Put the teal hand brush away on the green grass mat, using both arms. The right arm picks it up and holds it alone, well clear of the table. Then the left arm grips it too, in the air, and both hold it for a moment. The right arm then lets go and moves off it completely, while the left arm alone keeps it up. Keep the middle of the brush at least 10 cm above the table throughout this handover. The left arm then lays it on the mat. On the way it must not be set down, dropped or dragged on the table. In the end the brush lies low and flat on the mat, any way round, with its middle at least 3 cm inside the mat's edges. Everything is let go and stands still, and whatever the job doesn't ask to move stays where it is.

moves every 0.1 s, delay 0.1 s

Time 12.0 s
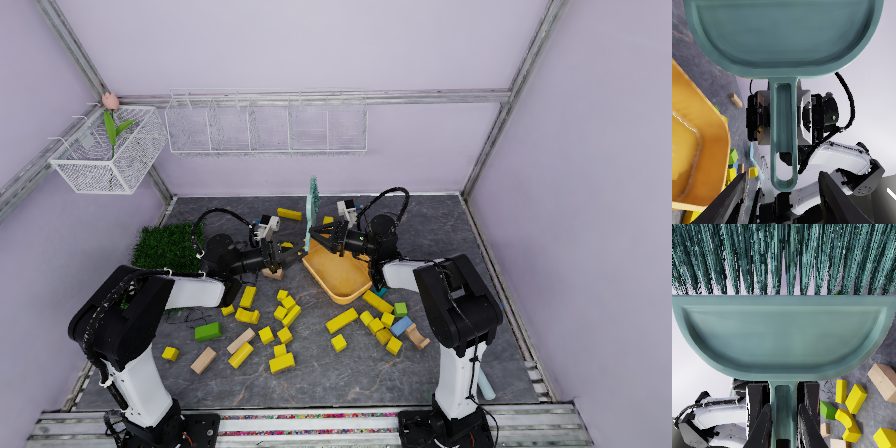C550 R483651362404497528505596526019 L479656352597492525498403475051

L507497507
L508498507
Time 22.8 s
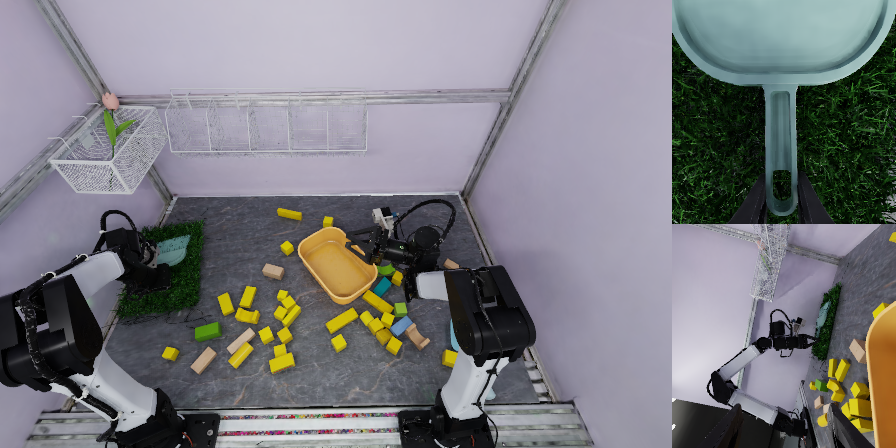C550 R506651355404496527503596526059 L369696346494595529596498527020

hold
L500499502
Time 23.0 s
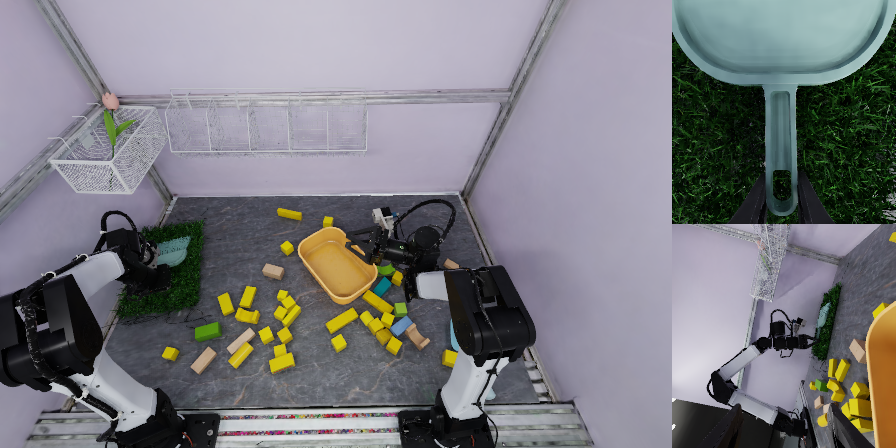C550 R506651355404496527503596526059 L369696346495596529596497526020

L499498503
L499498503
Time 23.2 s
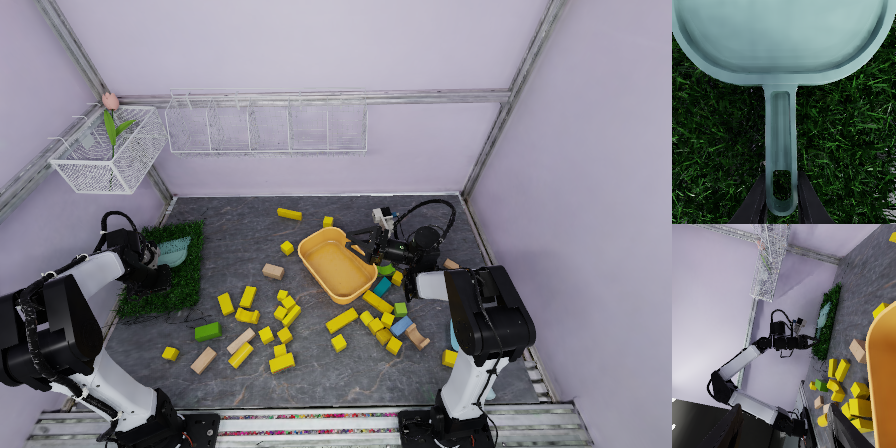C550 R506651355404496527503596526059 L369696346495596529596497527020

L499498503
L499498503
L499498502
L500498502
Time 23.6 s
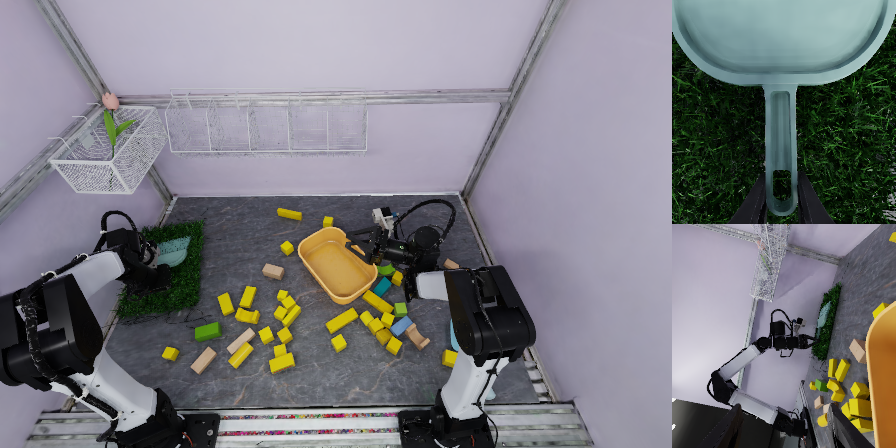C550 R506651355404496527503596526059 L369696346494596529596498526020

hold
hold
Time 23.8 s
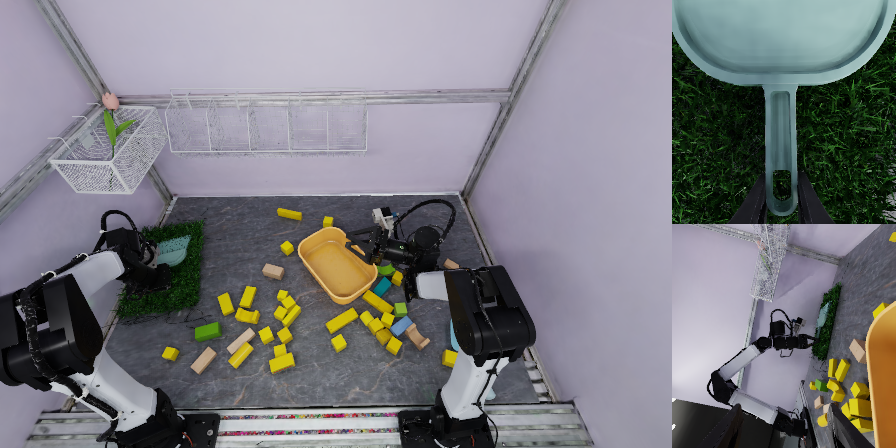C550 R506651355404496527503596526059 L369696347494596529596498526020

hold
L500500500501500500540
L500499500501500500540
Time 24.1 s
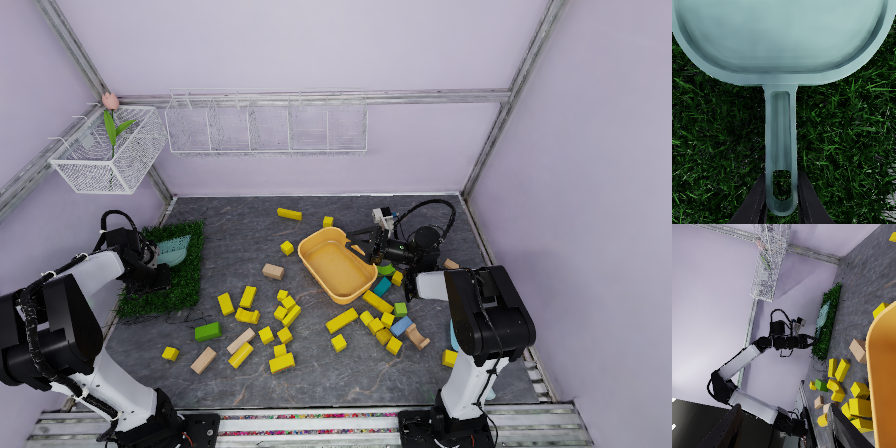C550 R506651355404496527503596526059 L369696347494595529596498526043

L500499500501500500533
hold
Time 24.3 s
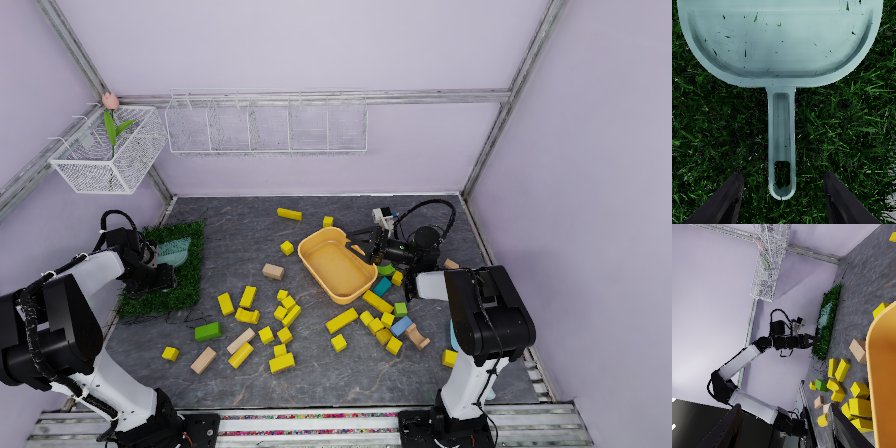C550 R506651355404496527503596526059 L369696347494595530596498526060

L499494501502500501500
L499488502503500502500
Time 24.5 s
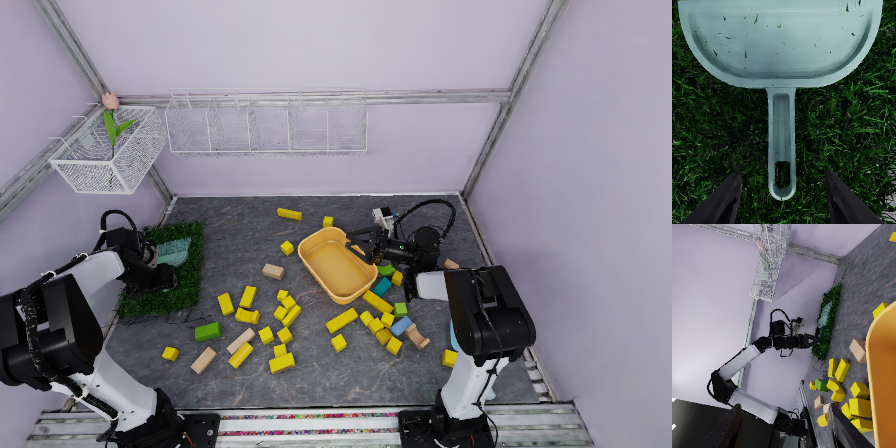C550 R506651355404496527503596526059 L369695347494595530596498526060

L498475503507500503500
L498462505511500505500
L498452506514500506500
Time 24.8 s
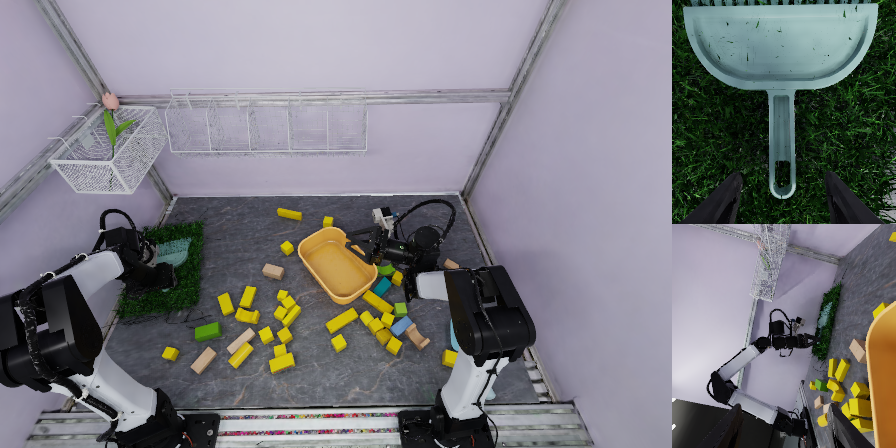C550 R506651355404496527503596526059 L369692348493594533596498526060

L499450505514500506500
L500463502510500504500
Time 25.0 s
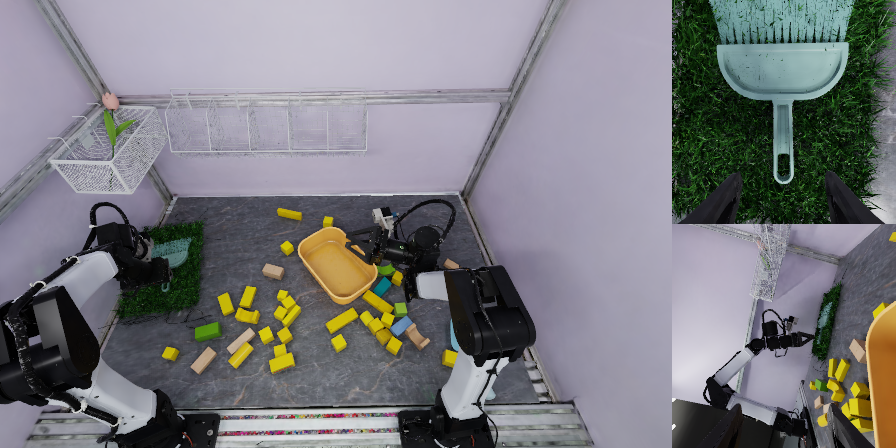C550 R506651355404496527503596526059 L368683349489591541597499526060

L500475500507500503500
L501486499504500501500
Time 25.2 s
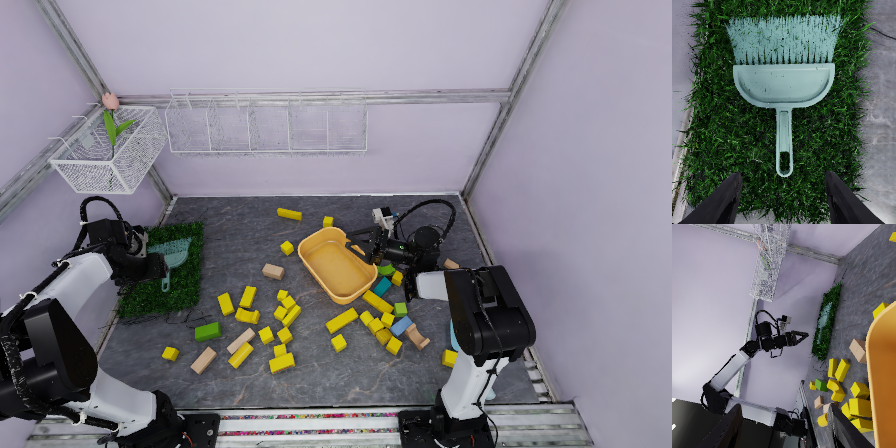C550 R506651355404496527503596526059 L368679350488589545597500526060

L501491499
L501494499
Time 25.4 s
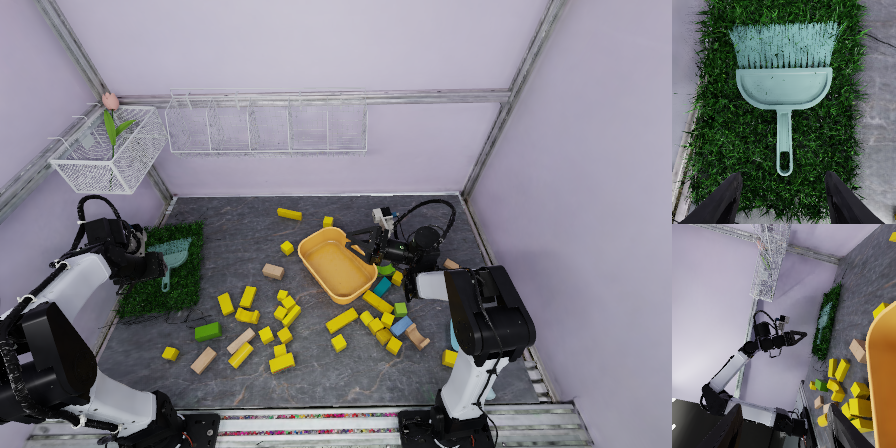C550 R506651355404496527503596526059 L368679350488588545597500526060

L500494499
L500494499
L500494499
L500494498
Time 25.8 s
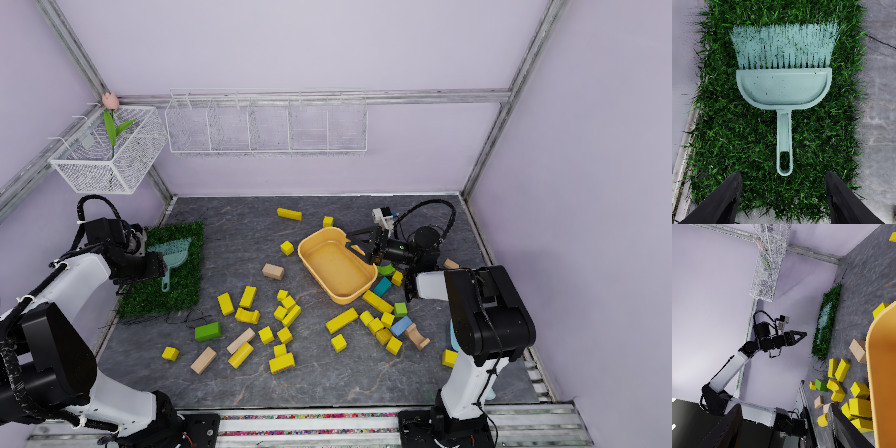C550 R506651355404496527503596526059 L368678350487588546597500526060

L500496499
hold
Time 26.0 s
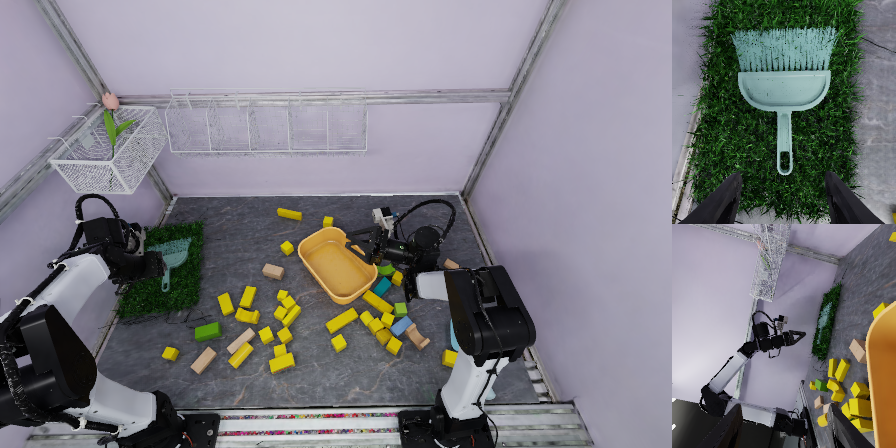C550 R506651355404496527503596526059 L368677350487587547597500526060

L501502499
L501503498
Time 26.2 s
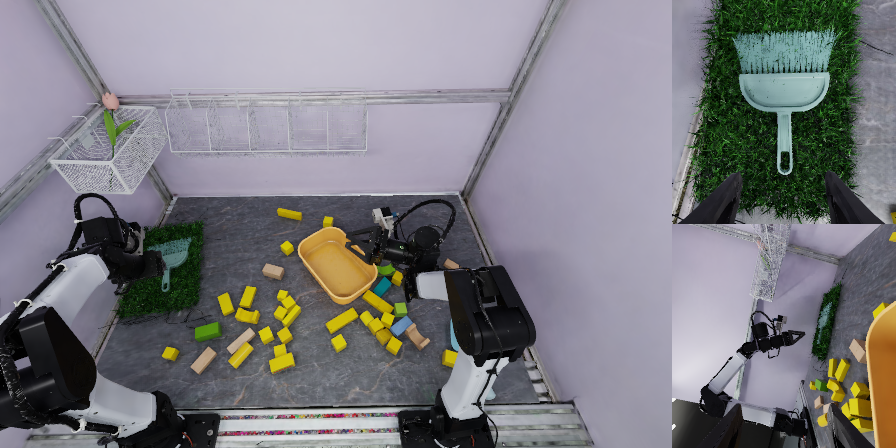C550 R506651355404496527503596526059 L368677349487588547597500526060

L501503499
L501502499
L501502498
L501502498
L501502499
L501502499
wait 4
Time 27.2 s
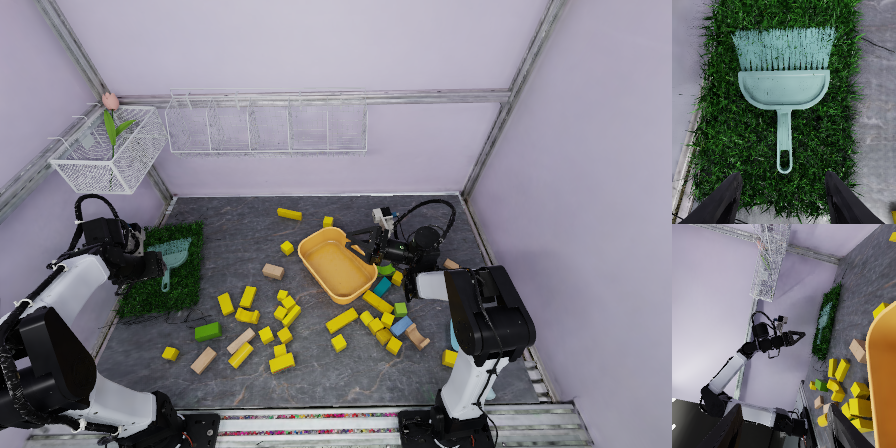C550 R506651355404496527503596526059 L368677349487588547597500526060

hold
hold
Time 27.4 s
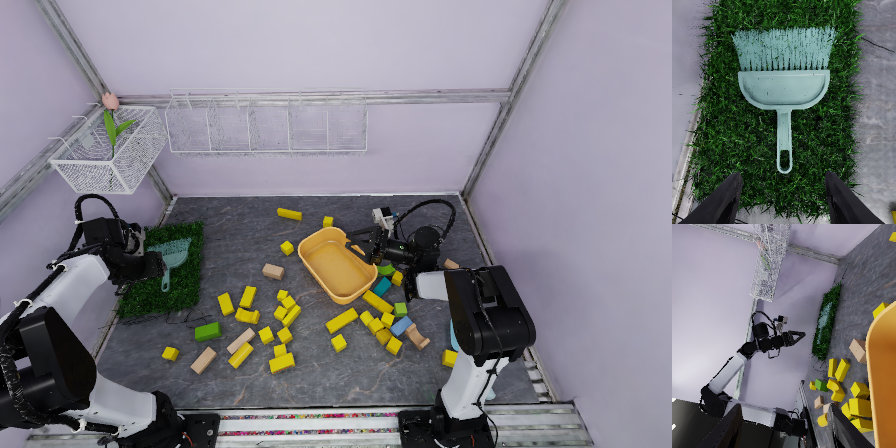C550 R506651355404496527503596526059 L368677349487588547597500526060

hold
hold
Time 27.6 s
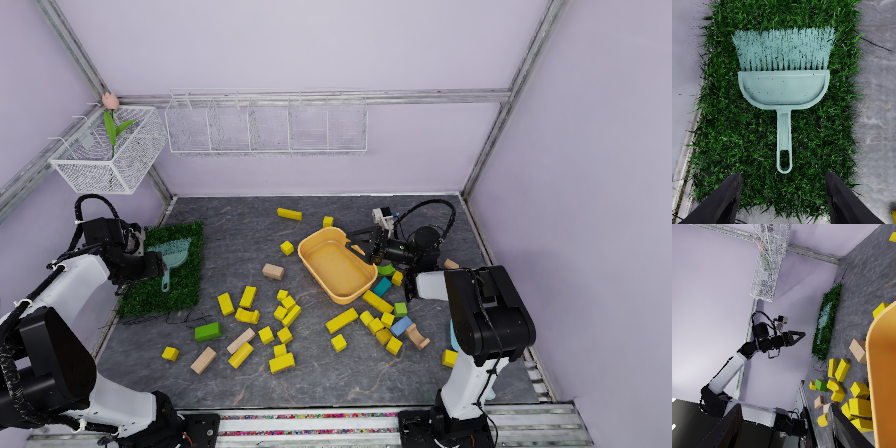C550 R506651355404496527503596526059 L368677349487588547597500526060

hold
hold
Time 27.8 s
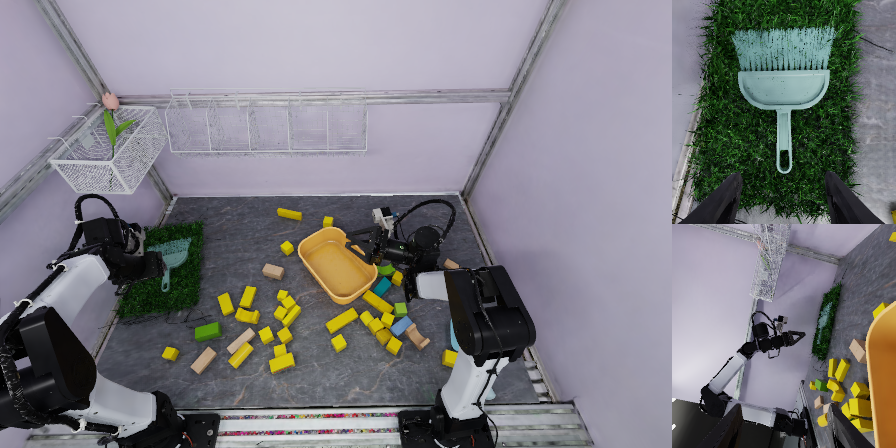C550 R506651355404496527503596526059 L368677349487588547597500526060

hold
hold
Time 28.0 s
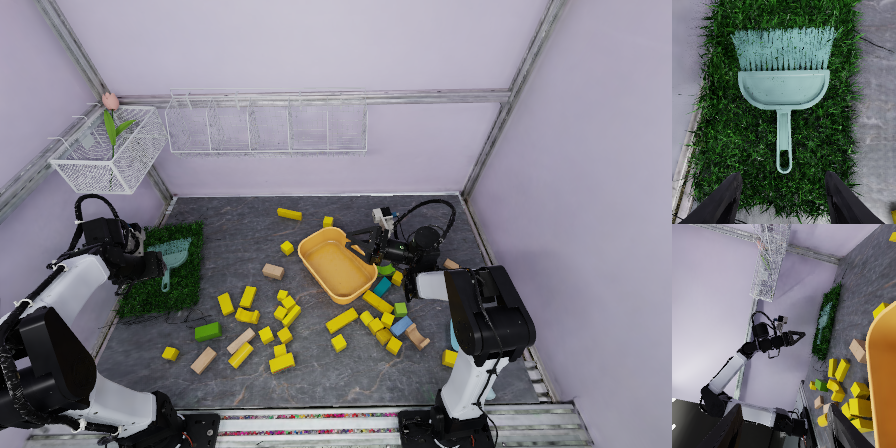C550 R506651355404496527503596526059 L368677349487588547597500526060

hold
hold
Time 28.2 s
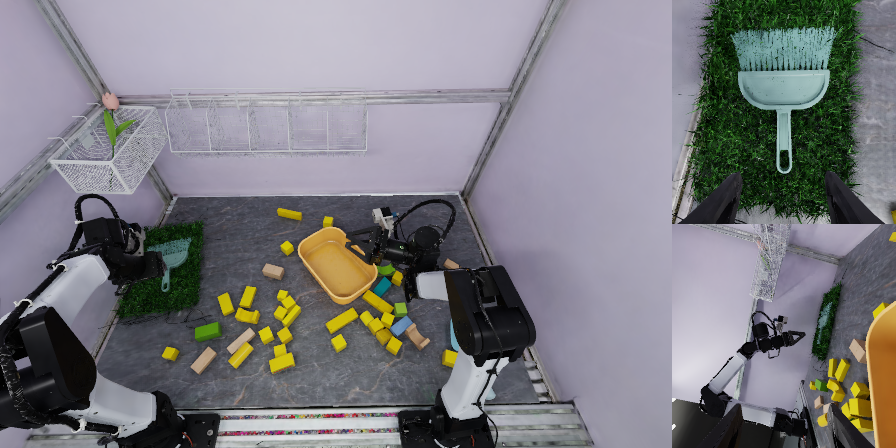C550 R506651355404496527503596526059 L368677349487588547597500526060

done
